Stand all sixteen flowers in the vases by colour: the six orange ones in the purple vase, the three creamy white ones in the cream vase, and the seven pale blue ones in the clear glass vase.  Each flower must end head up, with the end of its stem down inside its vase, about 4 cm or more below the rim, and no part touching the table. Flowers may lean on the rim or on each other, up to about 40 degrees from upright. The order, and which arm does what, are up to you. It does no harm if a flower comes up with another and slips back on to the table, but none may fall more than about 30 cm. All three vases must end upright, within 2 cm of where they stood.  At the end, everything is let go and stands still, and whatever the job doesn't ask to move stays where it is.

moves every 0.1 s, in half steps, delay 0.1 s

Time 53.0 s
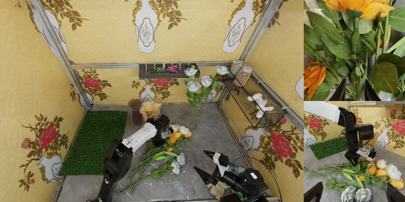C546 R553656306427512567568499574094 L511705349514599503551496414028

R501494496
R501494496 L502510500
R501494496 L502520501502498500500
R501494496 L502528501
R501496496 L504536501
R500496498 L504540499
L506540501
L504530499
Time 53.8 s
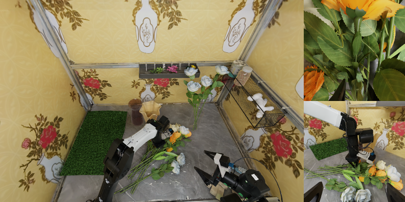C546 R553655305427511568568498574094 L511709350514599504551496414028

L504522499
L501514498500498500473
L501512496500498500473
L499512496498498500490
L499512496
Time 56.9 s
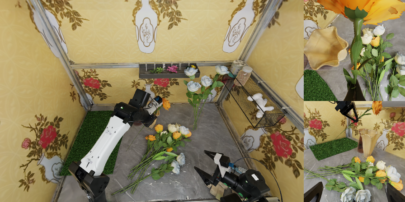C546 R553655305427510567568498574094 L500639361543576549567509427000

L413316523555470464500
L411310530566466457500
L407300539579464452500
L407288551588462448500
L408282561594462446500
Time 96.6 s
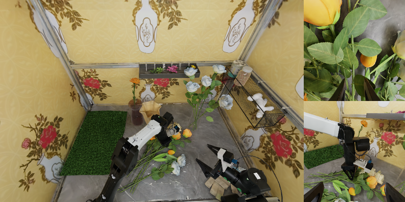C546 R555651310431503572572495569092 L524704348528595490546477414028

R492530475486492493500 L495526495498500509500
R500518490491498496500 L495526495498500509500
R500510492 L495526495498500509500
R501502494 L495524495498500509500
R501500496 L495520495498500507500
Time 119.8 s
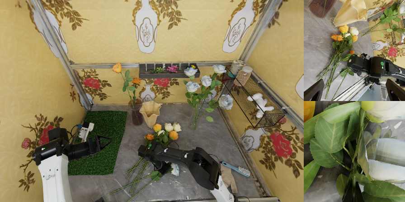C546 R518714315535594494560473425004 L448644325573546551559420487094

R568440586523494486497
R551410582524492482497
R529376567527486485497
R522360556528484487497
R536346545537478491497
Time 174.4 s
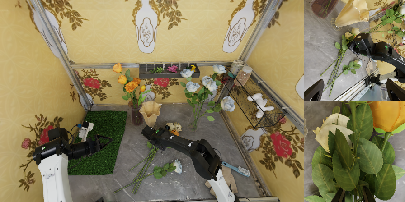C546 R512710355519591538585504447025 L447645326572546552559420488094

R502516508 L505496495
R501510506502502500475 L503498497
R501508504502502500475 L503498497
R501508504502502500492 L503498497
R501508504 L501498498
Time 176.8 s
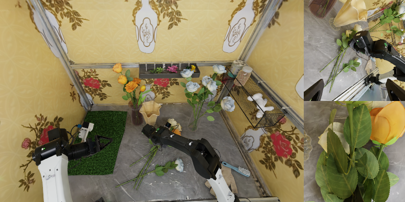C546 R516705360530583546584501445002 L448644325573545552559420487094

R527288502548510478499
R516276482550510476499
R514270466549508472499
R519274460549500474499
R529294460545494473499
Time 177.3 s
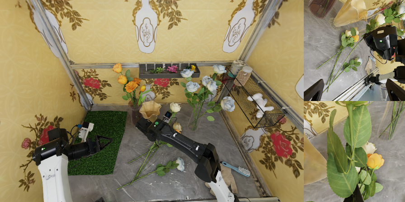C546 R516669363541560569581511442002 L448644325573545552559420487094

R537308464541482476499
R533288467544472485499
R531260468550462496499
R522244470557458505499
R510250475557454505499
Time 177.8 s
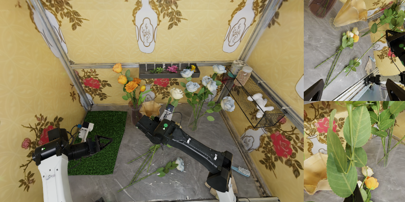C546 R519639358537535586590511457002 L448644325573545552559420488094

R500258482557454505499
R491266490559450504499
R489266490564444503499
R491264490578430506499
R498254490593420508499
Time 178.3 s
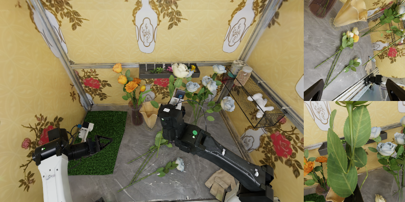C546 R519604357512507599597520487002 L448644325573545552559420488094

R499246486605414510499
R491236473616408511499
R466268479606412505499
R441298487595418500499
R416362502567434494499
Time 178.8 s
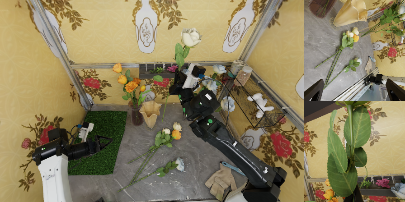C546 R522572368477460588592520533002 L448644325573545552559420488094

R406422512542450488499
R421456505523464486499
R441460496518474489499
R469458475515480492499
R490452459514484497499
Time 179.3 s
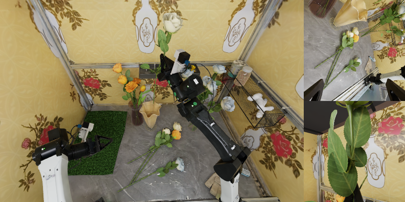C546 R507567381459448575584509553002 L448644325573545552559420488094

R500452451514486497499
R504448450514486499499
R504446450515486501499
R506446449515488501499
R507446451515488501499
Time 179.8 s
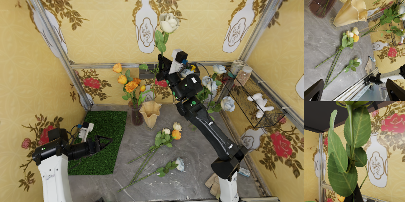C546 R506567382457449574584508554002 L448644325573545552559420488094

R507448451515488501499
R507448451515488501499
R507448451515488501499
R507448451515488501499
R507448451515488501499
R507450453515490501499
R509456461513492501499
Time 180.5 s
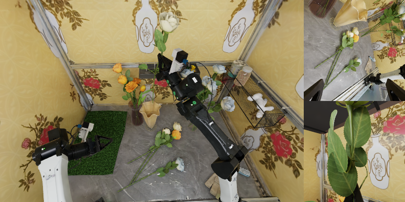C546 R505566380454448572582507557002 L448644325573545552559420488094

R512464466509494502499
R513468470507496502499
R514470474507498502499
R515470476507500502499
R513472478505500503499
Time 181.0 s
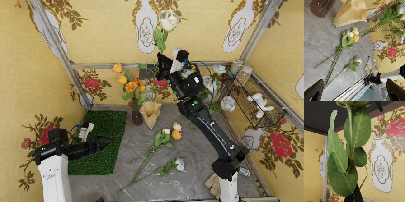C546 R505564378452447570581505559002 L448644325573545552559420488094

R515472478505500503499
R513474478505500503499
R511476479
R513476478
R514476480
R511476479
R499494496502500500499
R489514513498500499499
R470542536492500494499
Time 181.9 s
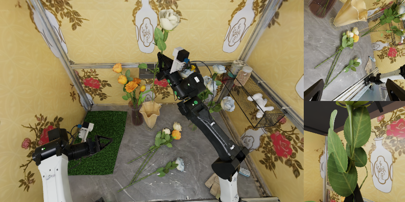C546 R505564378452446570581505559002 L448644325573545552559420488094

R450578564487500491499
R449610578481502488499
R460626580477502489499
R481620564478502495499
R498602552484502502499
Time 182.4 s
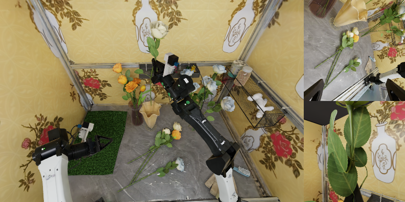C546 R499578388450455574581505558002 L448644325573545552559420488094

R509596545487502507499
R516584533492504510499
R521578526495504512499
R522576522497504513499
R526572521497504515499
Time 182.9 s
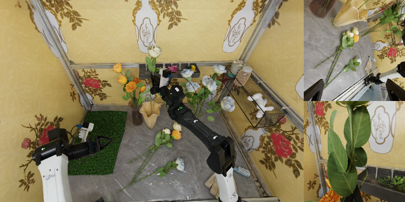C546 R497606399449469580582511556002 L448644325573545552559420488094

R524574521499504515499
R522574523499504515499
R517582527497504513499
R511580528496504509499
R509580527494504508499
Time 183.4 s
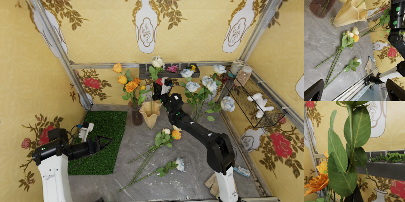C546 R500622403452470582582517554002 L448644325573545552559420488094

R506554517497502505523
R506528509499502506523
R507510504501502506516
R505510503
R503514505
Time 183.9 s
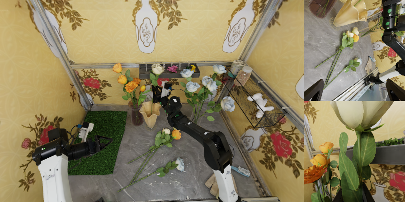C546 R501629405453471583582520554023 L448644325573545552559420488094

R503516505
R522510480
R539504458
R564490425 L523514511502510510500
R582444398508502506500 L546528520505520519500
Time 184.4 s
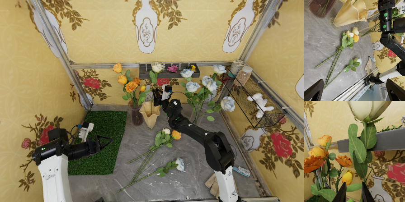C546 R503636403452478585583520552023 L448645325573545551559420487094

R589420376514500509500 L583550538509534537500
R587424366516496506500 L599566552515538552500
R581468357510492498515 L607576567521542561500
R573510353503486487515 L602582582526538564500
R567536350500482482519 L595592594526536566495
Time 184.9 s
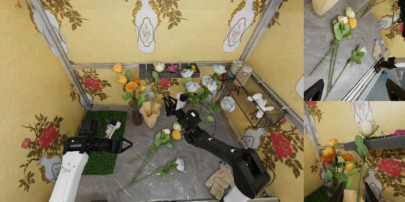C546 R520631378451478584583519553034 L472655328576559528565435461094

R562544349498480476512 L595592596528538565495
R560550348496480474517 L595586596533538562475
R558558348493480471512 L597582596539542559477
R556568349491480469517 L594586590538542557467
R556582351488480468512 L593590589536544555478
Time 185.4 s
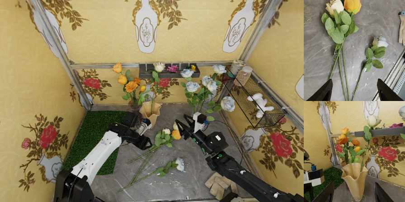C546 R536636347440485579578511561063 L497677339557582511566463434063

R555594355486480466516 L581586581533542552473
R552602358481478463511 L571580571532540548484
R544604374479480464513 L549572558527526535490
R536606386476480467509 L535568549520516524500
R524608410472482468509 L523570544516506515500
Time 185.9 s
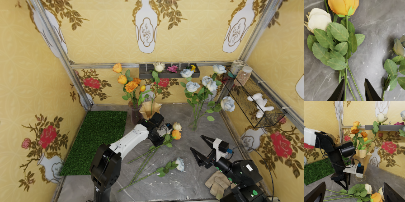C546 R550641317432492573573499568087 L514696348537593508552487415029

R519602424473484472505 L525572543514504509500
R506578449477486481500 L524568541514502505500
R499550469485488487500 L523566534512502505500
R492530483492490492500 L514548523510500506500
R493516489497492495500 L506530517508500506500
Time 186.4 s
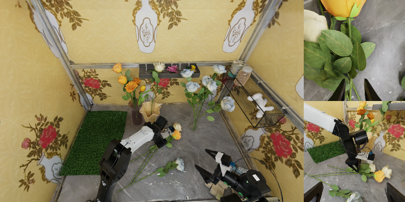C546 R554654306428509569570499572093 L519708353534593511550491414029

R496506493 L501516514507500504500
R497502495 L499514513507500504500
R497500497 L497514511506500507500
R497498497 L496514509504500507500
R497498497 L496514509504498507500
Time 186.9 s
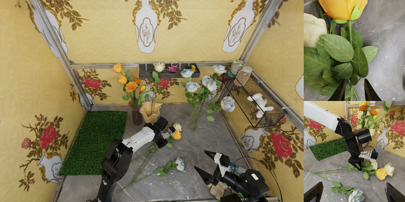C546 R554655306427511568568499573093 L520710354535593512550492414029

L496514509504498507500
L496514509504500507500
L496514509504500507500
L496514509504498507500
L496514509504498507500
L496514509504498507500
L496514509504500507500
L496514509504500507500
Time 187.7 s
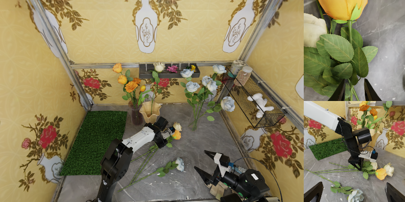C546 R554655306427511568568498573093 L520710354535593512550493414029

L498512507503500505500
L498508507503500505500
L498506507
L498506507
L499506506
L499506506
L499506506
L499506506
L499506506
L499504506
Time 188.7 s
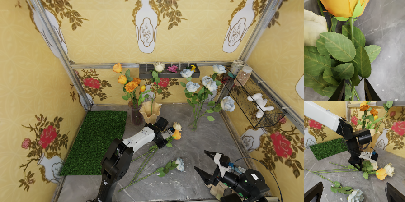C546 R553655305427511568568498574093 L519711354533594512550494414029

L501500506
L501496506
L503494505
L503496503
L503496503
L503496503
L506506507504500499500
L511516510
L513524509
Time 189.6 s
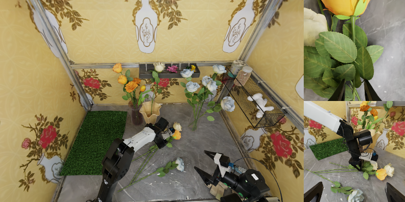C546 R553655305427511567568498574093 L519712355531594513551495414029

L513528509
L511526510
L511526510
L508516508
L506508507
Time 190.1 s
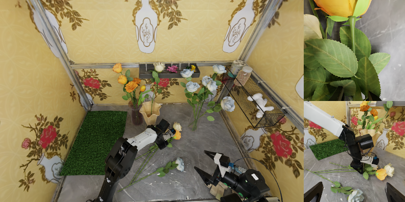C546 R553655305427511567568498574093 L521718356531594514550496414029

L503502505504500499472
L503500503504500499472
L500500502502500500490
hold
hold
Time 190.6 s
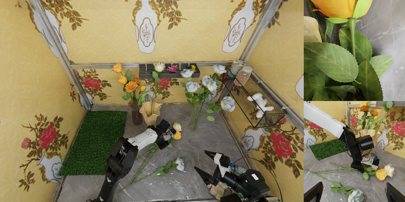C546 R553655305427511567568498574093 L521718356531594514550497413002

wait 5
L505472503504498493500
L509442504507498486500
L512404505511500477500
L514366507515500468500
L505338503520498464500
L492328500522494462500
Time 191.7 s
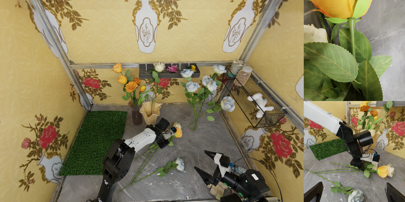C546 R553655305427511567568498574093 L523706356540589520548497412001

L464326494522488464500
L444326489525486465500
L433322485527484467500
L432316482528484464500
L432316482528484464500
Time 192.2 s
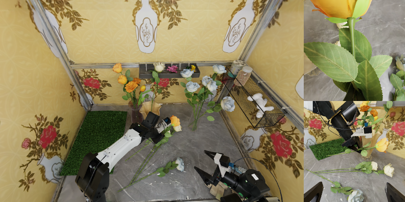C546 R553655305427511567568498574093 L515677354553577536554502416001

L431322478528484464500
L428326476527484467500
L426332475525486467500
L419334480525486467500
L414326486527486467500
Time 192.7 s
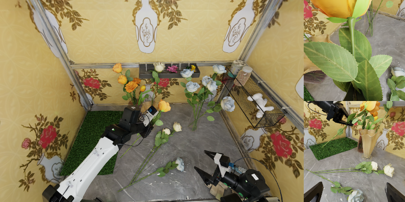C546 R553655305427511567568498574093 L500643352562556555564506423001

L408320495537484458500
L405320498546484452500
L401326509555482446500
L402328522562482442500
L401332534565482439500
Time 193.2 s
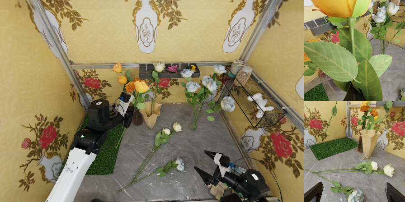C546 R553655305427511567568498574093 L479613355561524576577505436001

L398328537570484440500
L395318534576482439500
L393314532578482440500
L414338554569484446500
L431360574562484450500
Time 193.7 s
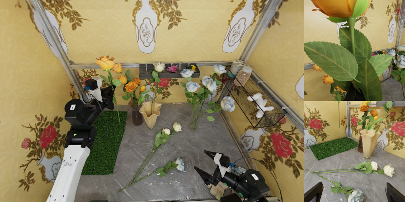C546 R553655305427511567568498574093 L457588368547475585587497451001

L473394583543488465500
L499420574529490476499
L514440550518492488500
L520452538513494493500
L506464517509494496500
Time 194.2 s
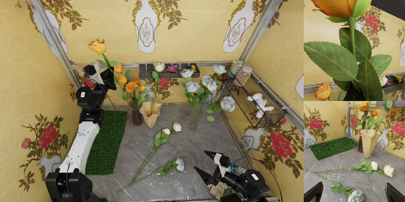C546 R553655305427511567568498574093 L454579388536455582589490455002

L497472505507494496500
L492476494506496499499
L494474491506496499500
L495474489506496499500
L495474489506496499499
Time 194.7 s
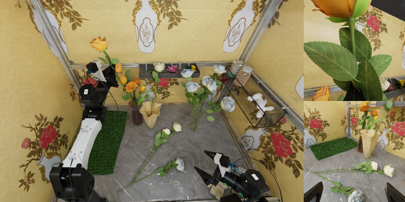C546 R553655305427511567568498574093 L455578390535454582589489456002

L496474491506498499499
L497474488506498499500
L497474488506498501499
L497474488506498501499
L497474488506498501499
L497474488506498501500
L497474488506498501499
L498478490
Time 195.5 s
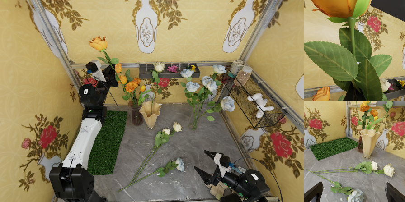C546 R553655305427511567568498574093 L455577390534453582589489457002

L499486494
L497494497
L498496499
hold
hold
hold
